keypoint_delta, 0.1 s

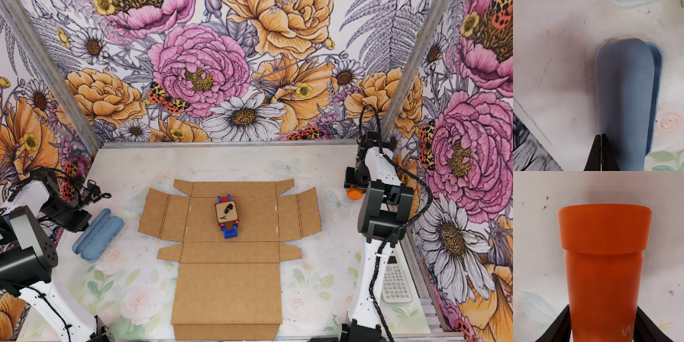R 348 864 622, 4 99 14, 97 0 -23, 53. L -539 832 456, 8 99 12, 91 -3 -42, 0. Camera 897, 0 77 63, 100 0 0

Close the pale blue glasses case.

R500500500539500491460500510 L505494499500501502500500502
